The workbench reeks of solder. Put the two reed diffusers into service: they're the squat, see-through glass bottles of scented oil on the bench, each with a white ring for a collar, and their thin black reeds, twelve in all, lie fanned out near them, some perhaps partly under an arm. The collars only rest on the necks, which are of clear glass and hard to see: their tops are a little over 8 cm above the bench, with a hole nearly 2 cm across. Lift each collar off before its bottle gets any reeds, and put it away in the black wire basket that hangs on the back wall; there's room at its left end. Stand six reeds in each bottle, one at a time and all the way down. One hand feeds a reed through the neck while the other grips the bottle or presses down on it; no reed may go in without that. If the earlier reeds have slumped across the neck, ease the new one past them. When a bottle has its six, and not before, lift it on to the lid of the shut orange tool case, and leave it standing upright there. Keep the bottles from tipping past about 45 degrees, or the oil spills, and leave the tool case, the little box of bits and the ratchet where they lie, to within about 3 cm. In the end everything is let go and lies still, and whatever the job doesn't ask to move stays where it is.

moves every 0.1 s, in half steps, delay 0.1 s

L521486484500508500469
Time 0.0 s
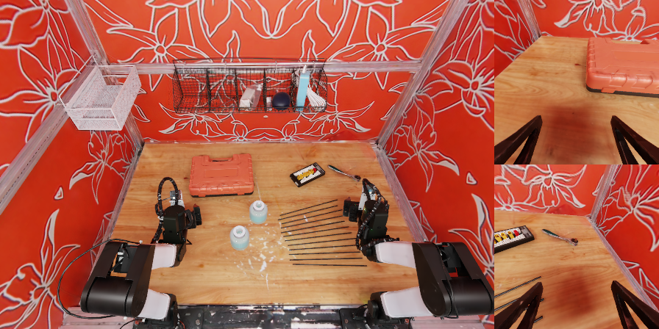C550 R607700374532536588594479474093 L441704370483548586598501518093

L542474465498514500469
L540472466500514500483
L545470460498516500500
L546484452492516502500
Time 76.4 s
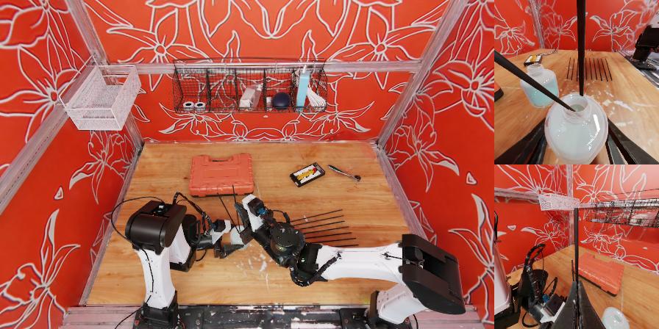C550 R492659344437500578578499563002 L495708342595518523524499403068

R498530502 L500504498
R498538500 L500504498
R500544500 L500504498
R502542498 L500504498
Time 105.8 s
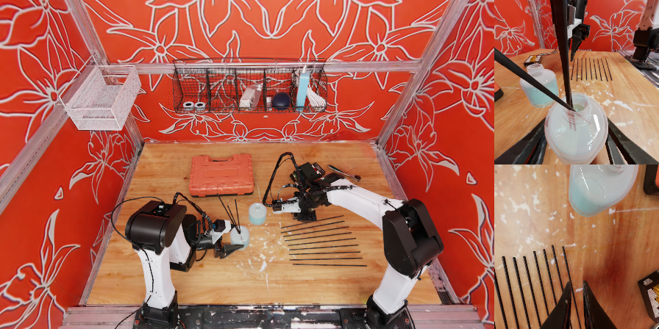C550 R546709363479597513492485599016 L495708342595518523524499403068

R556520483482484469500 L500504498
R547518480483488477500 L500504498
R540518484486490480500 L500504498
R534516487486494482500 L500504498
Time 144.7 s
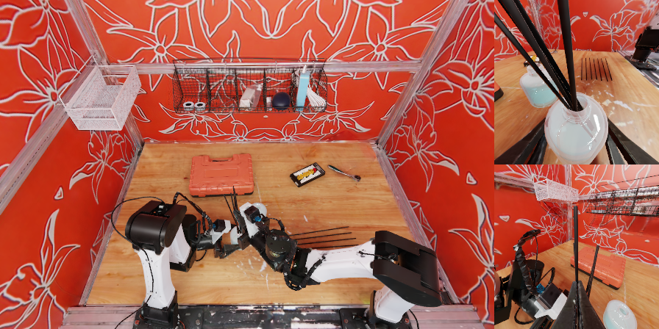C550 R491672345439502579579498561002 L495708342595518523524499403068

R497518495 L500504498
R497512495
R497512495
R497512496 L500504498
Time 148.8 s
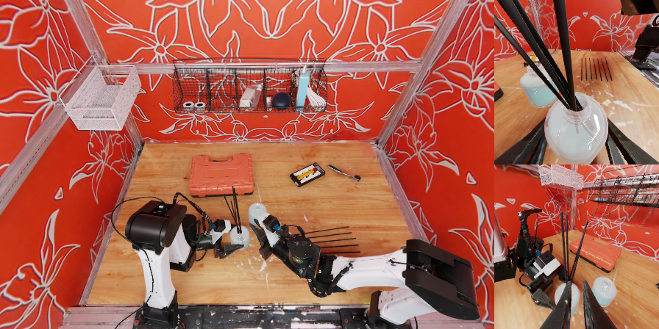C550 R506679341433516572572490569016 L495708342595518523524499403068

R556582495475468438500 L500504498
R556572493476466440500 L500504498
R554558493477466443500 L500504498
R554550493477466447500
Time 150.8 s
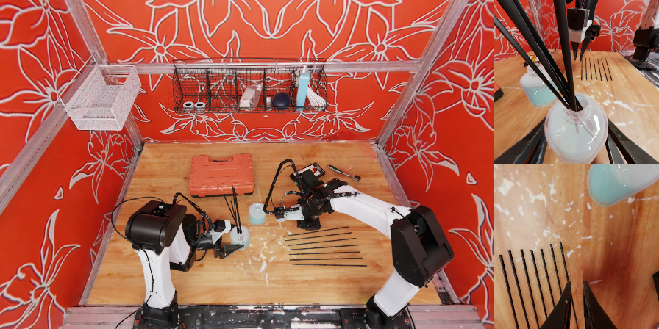C550 R548709354481597512496487599016 L495708342595518523524499403068

R548526474483486475500 L500504498
R543526479486490478500 L500504498
R537524480486492480500 L500504498
R533520481487494484500 L500504498
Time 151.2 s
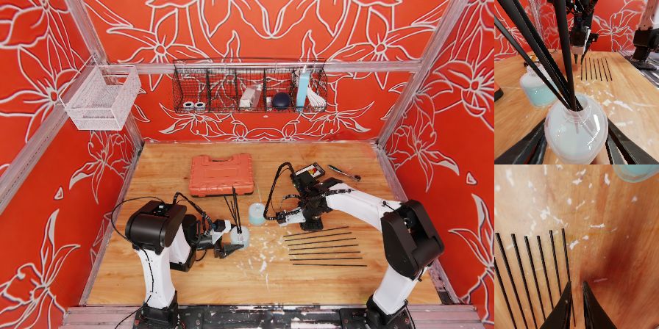C550 R553713354491599508489491599016 L495708342595518523524499403068

R531518482487494484500 L500504498
R531518482487494486500 L500504498
R531518482487494486500 L500504498
R529514482487496488500
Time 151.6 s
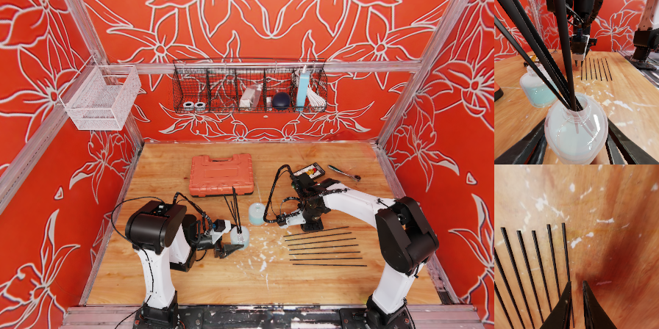C550 R554716354494600506487493599016 L495708342595518523524499403068

R525510483490496490500 L500504498
R523506481490496490500 L500504498
R521502482490498492500 L500504498
R520502480490498492500 L500504498
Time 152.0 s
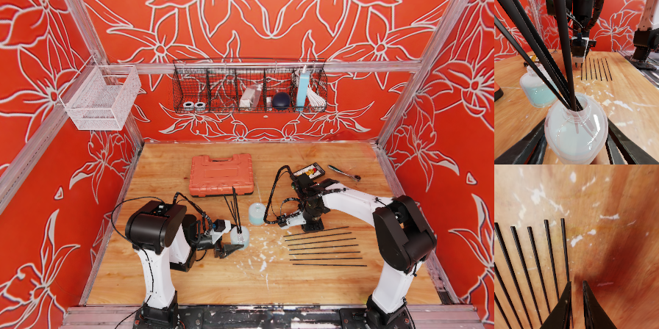C550 R555717355496600506486494599016 L495708342595518523524499403068

R518502480488498492500 L500504498
R518502480488498492500 L500504498
R518502480489498494500
R515500485491500496500
R510498490 L500504498
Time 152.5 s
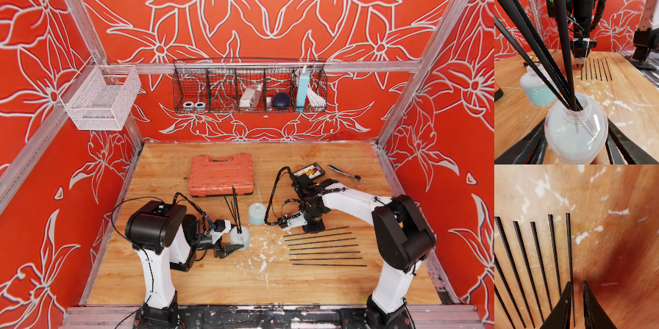C550 R557717353498600502485498599016 L495708342595518523524499403068

R503498493
L500504498
L500504498
L500504498
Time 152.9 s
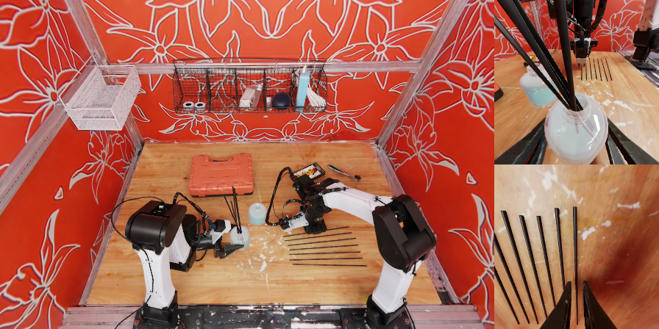C550 R558717352499600500485499599016 L495708342595518523524499403068

L500504498
R498506500 L500504498
R498512500 L500504498
R498518500
R498522500 L500504498
R500522498 L500504498
R501518496
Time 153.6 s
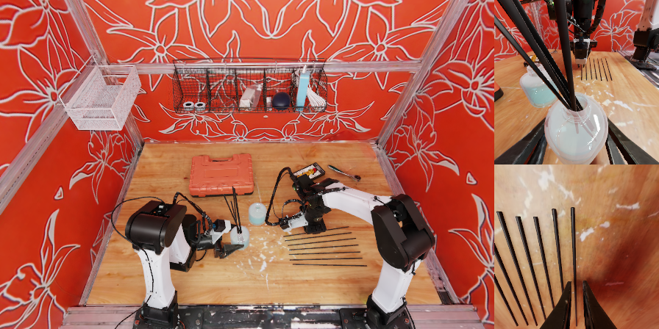C550 R557718353499600501485499599016 L495708342595518523524499403068

R501514496
R500512498
R499512496
R501512496
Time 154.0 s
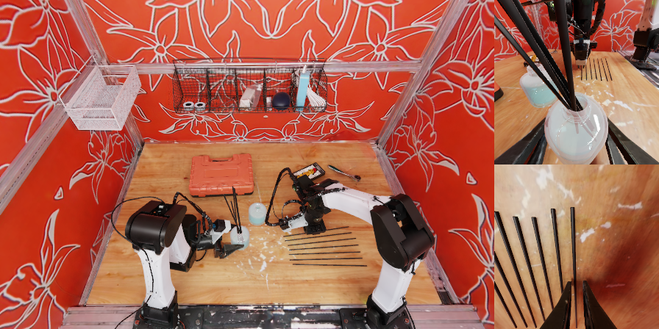C550 R557719353499600501485499599016 L495708342595518523524499403068

R501510496
R500506498 L500504498
hold
hold
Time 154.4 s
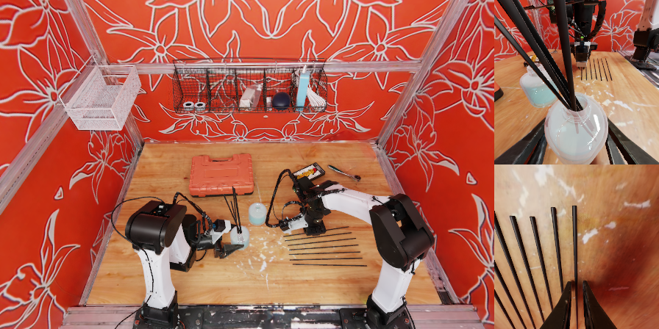C550 R558720352499600501485499599016 L495708342595518523524499403068

hold
hold
R500502500
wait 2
L500504498
L500504498
hold
L500504498
L500504498
hold
R498502500500500500484
R498502500500500500485
R501502494 L500504498
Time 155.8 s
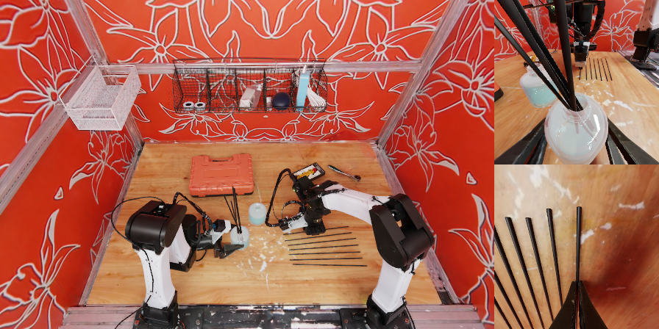C550 R557720353499600502485498599004 L495708342595518523524499403068

R503502493 L500504498
R503502493 L500504498
R503502493 L500504498
R503502493 L500504498
R503502493
R503482493499500494499 L500504498
R503462493500500488499 L500504498
R505422495498500492499
R501384506504500497499 L500504498
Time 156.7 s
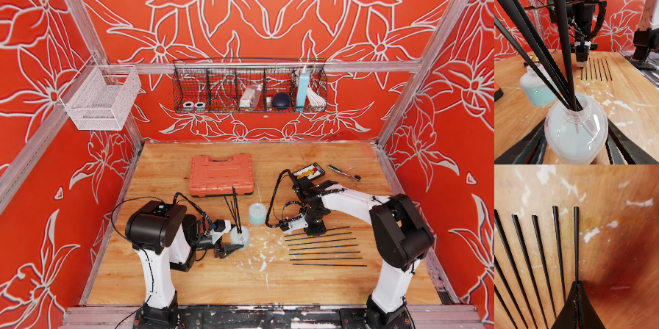C550 R558718351502600498485502599002 L495708342595518523524499403068

R481370518513508516499 L500504498
R463368520518516529499
R451370518522522540499
R441374522524526548499
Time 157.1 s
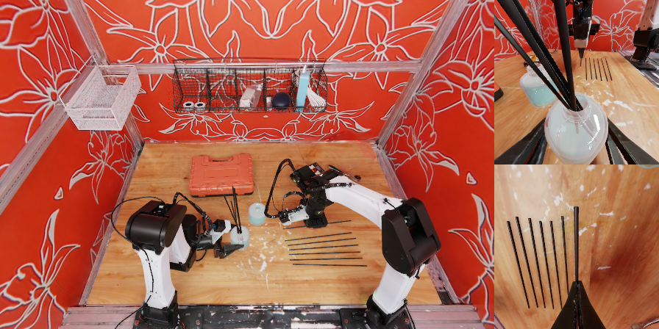C550 R555705353495600501487498599002 L495708342595518523524499403068

R439376522527528552499
R440372524527528554499 L500504498
R436370529531530555499 L500504498
R433368534532530557499 L500504498
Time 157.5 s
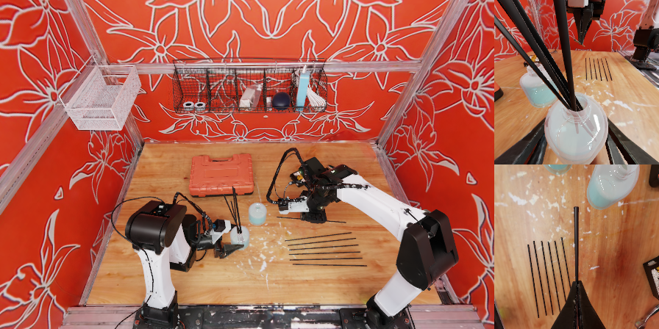C550 R548694352477597508501491600002 L495708342596518523524499403068

R433368532534530558499 L500504498
R432370528534530560499 L500504498
R431374520534530560499 L500504498
R429380514534528560499 L500504498
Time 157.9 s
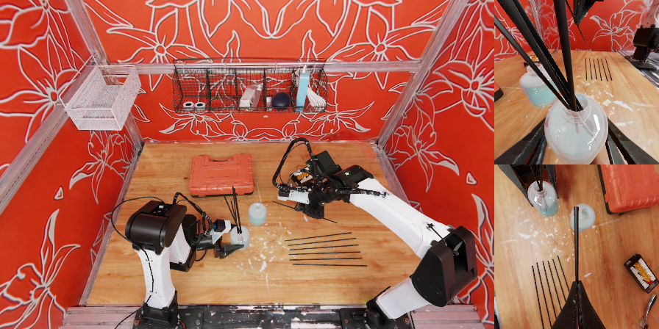C550 R541682354459588522518484597002 L495708342596518523524499403068

R427384512534530560499 L500504498
R427382512535530562499 L500504498
R423382511535532564499 L500504498
R423378513538534566499 L500504498
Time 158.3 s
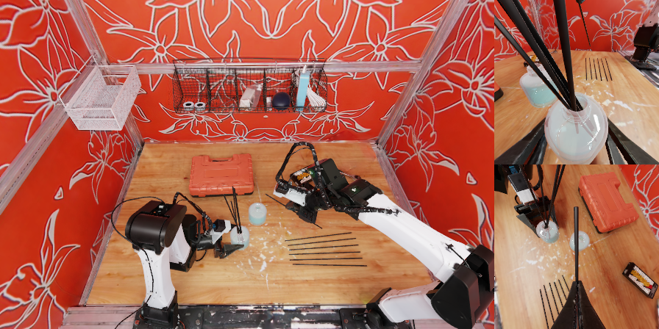C550 R530674350443574535535483592002 L495708342596518523524499403068

R423380511540536566499
R422380509542538567499
R422378507542540569499 L500504498
R426376509543542573499
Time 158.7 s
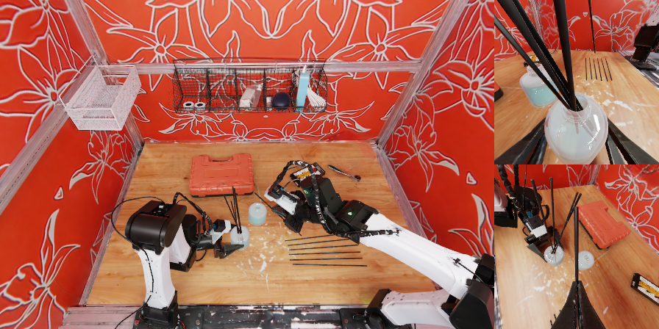C550 R519672346435560546546483587002 L495708342596518523524499403068

R430372508541544575499
R436368505540546580499 L500504498
R437368500541546582499
R443378501536544580499
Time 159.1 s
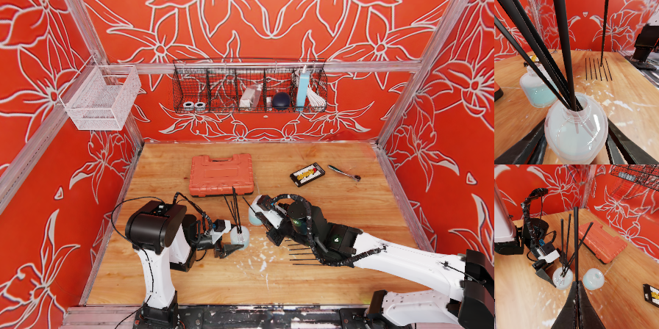C550 R506669341431540560559484579002 L495708342596518523524499403068

R465388509530538569499
R479394527524534560499
R487398537519528555499 L500504498
R485410536516522548499 L500504498
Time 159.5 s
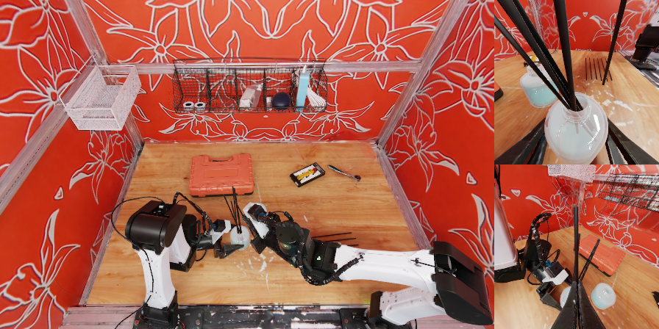C550 R497668339433522570569487571002 L495708342596518523524499403068

R485418527514518542499
R486414521514514540499
R487408519514512540499 L500504498
R485406517514512540499
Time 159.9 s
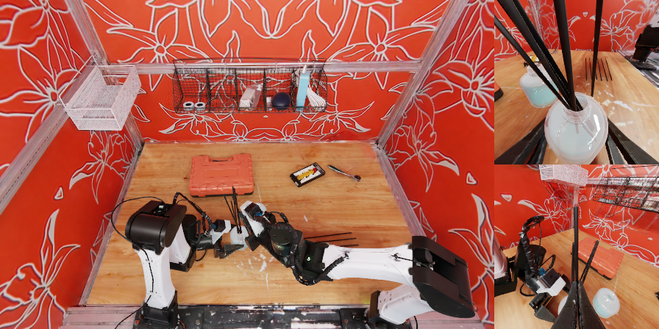C550 R495670343435518574573489567002 L495708342596518523524499403068

R485406517514512540499 L500504498
R483406516514510540499
R484402511514508540499
R485396507514506540499
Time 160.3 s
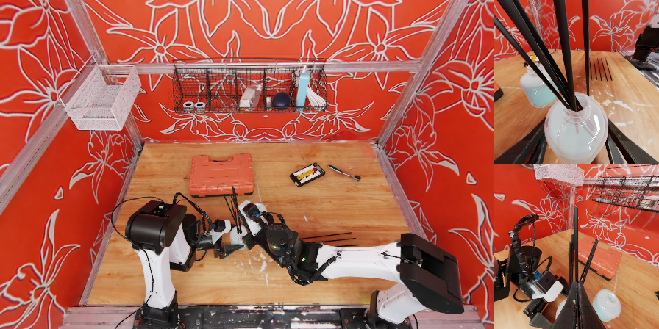C550 R494672345438517577576488564002 L495708342596518523524499403068

R487394505512504538499
R486394503512502538499
R486394503512502538499 L500504498
R488394502512502538499 L500504498
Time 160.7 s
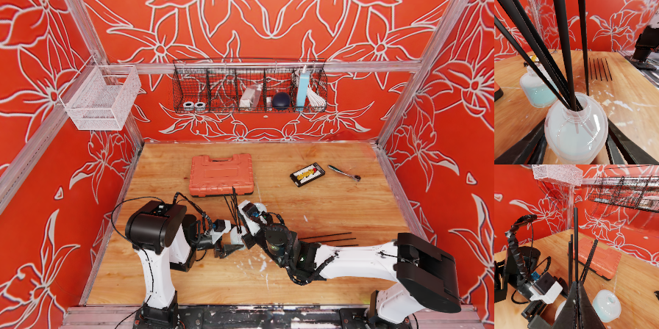C550 R493671345439516578577489563002 L495708342596518523524499403068

R488400502511502536499
R494418499511500533499
R500442498509500523499
R508476500504502509499
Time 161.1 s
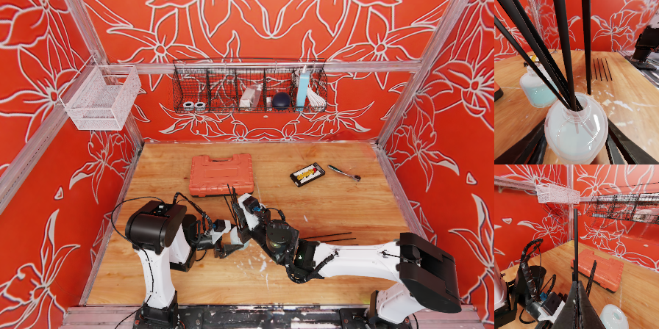C550 R490660346437503578578498563002 L495708342596518523524499403068

R510494500
R508502500
R506508501
R504514501
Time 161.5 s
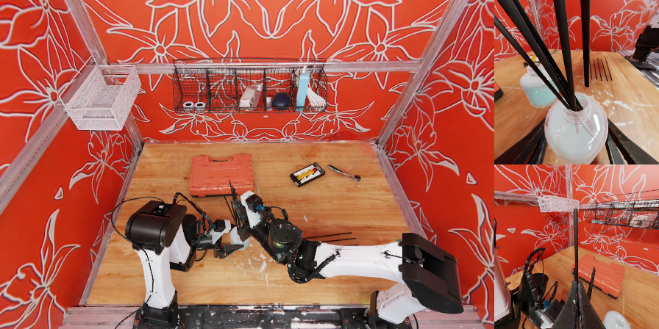C550 R491657345437500578578500563002 L495708342596518523524499403068

R504514501 L500504498
R504516501
R504514501 L500504498
R502512502 L500504498
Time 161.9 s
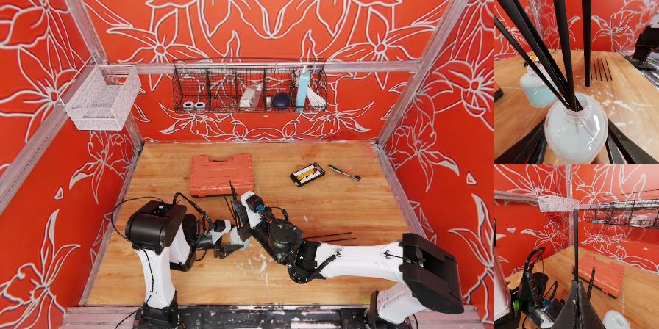C550 R491658345437501578578499563002 L495708342596518523524499403068

R502508502
R502506502 L500504498
R502504502
hold
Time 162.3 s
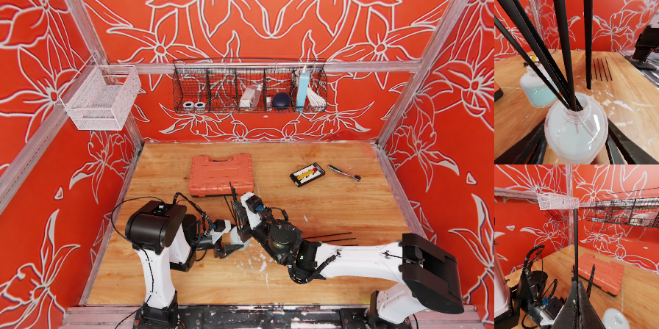C550 R491659345437502578578499563002 L495708342596518523524499403068

L500504498
L500504498
hold
R496504503
R493508505 L500504498
R489512506
R485514509 L500504498
R485520507
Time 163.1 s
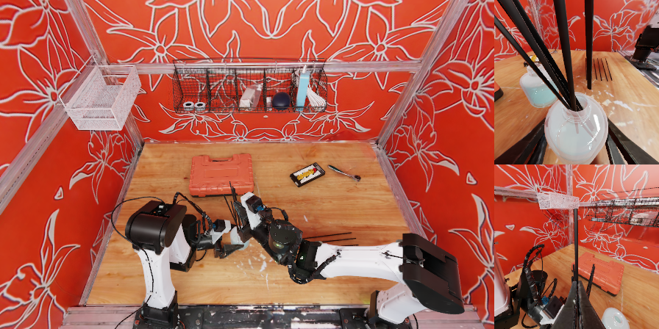C550 R491659345437502578578498563002 L495708342596518523524499403068

R485524505
R489524504
R490524502 L500504498
R493524504 L500504498
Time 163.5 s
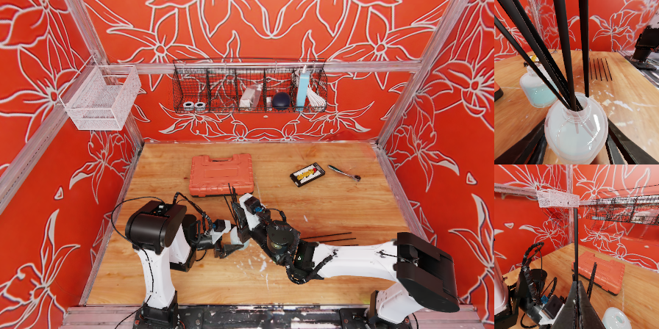C550 R490662346437502578578498563002 L495708342596518523524499403068

R490526502
R492532502
R490538502
R493544504
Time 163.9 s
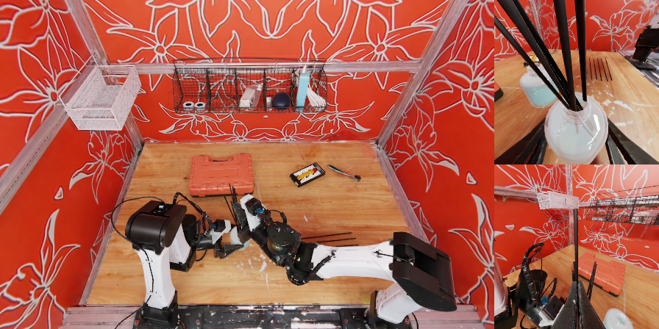C550 R490661346437500578578499563002 L495708342596518523524499403068

R493548504
R494544501
R494534499502498502499
R493530497
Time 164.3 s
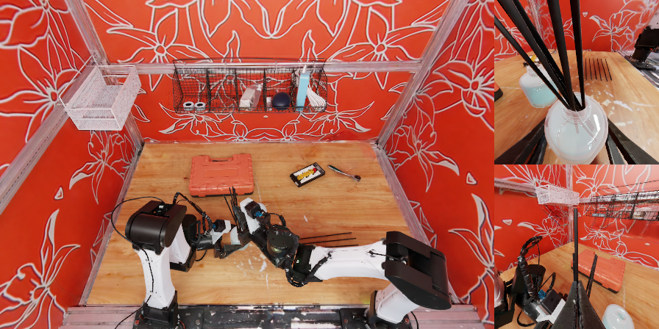C550 R491666346438502578578498562002 L495708342596518523524499403068

R495532497
R495530497502500502499
R496530499504500501499
R496532499
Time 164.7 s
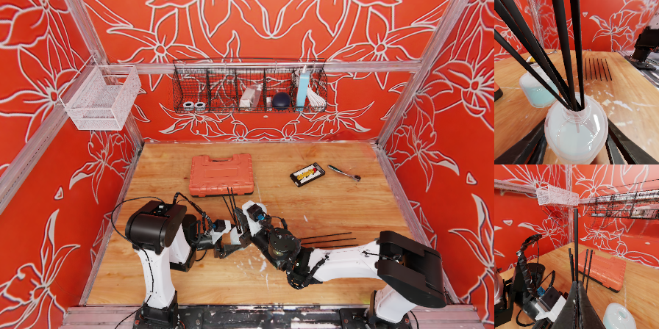C550 R491668345438499578578499562002 L495708342596518523524499403068

R495538497504500499499
R495542497
R495548495502500498499
R495554495
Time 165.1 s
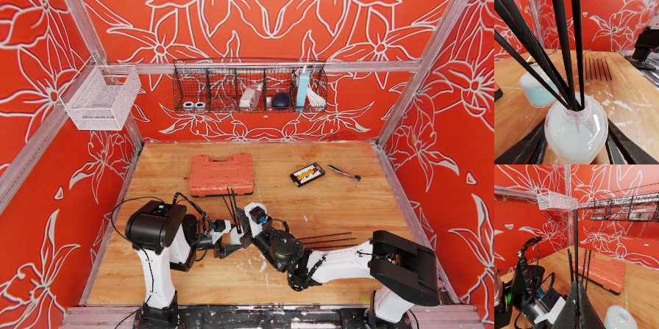C550 R492668345438494578579501562002 L495708342596518523524499403068

R495558493501498494499
R492564491498498490499
R490568492498496488499
R500500500500500500499
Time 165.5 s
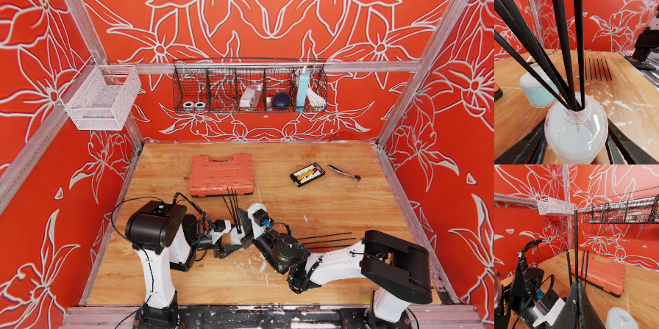C550 R493668345440489579579502561002 L495708342596518523524499403068

R500500500500500500499
hold
R498504498
R496504499
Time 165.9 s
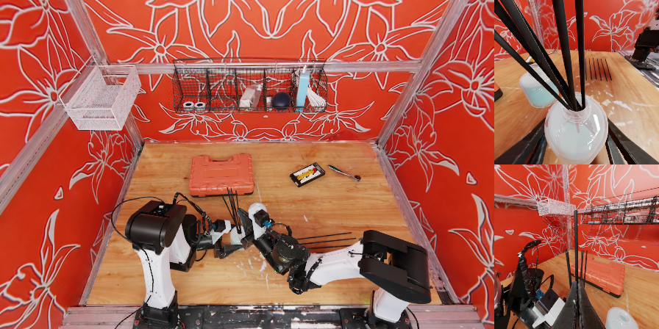C550 R493668345440488579579503561002 L495708342596518523524499403068

R496494499
R496484501
R492482502
R488482502
R488484502
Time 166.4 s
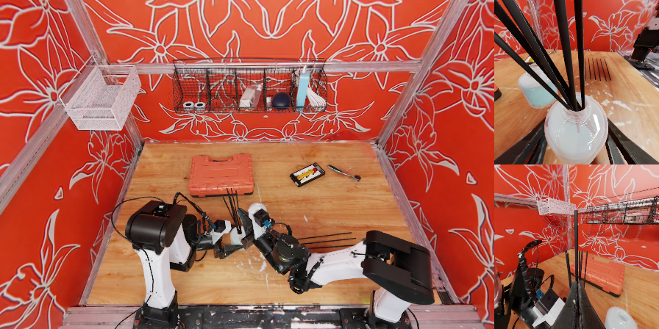C550 R493668345439489579579502561002 L495708342596518522523499403068

R490486502
R492486502 L498504502
R492484502 L498504502
R492484502
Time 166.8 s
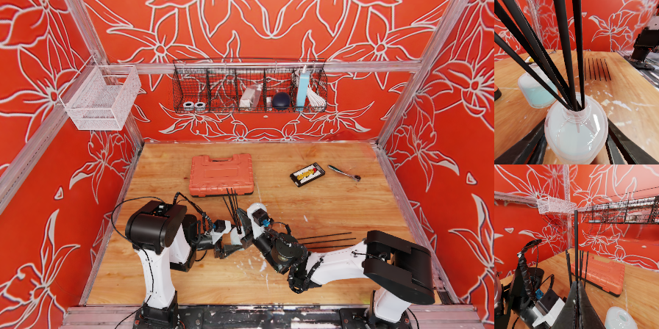C550 R493668345439490579579501561002 L495708342596518522523499403068

R494486501
R496492501
L498504502
L498504502
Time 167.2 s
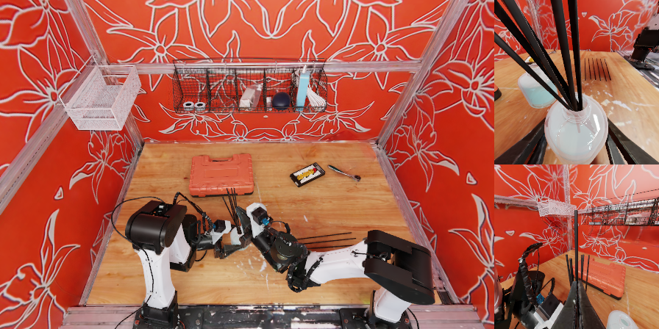C550 R492666345439489579579502561002 L495708342596518522523499403068

L498504502
L498504502
hold
R498502498 L498504502
R498504498 L498504502
R498512498
R498518498 L498504502
R498524498 L498504500
R498532498 L498504502
R498536498 L498504502
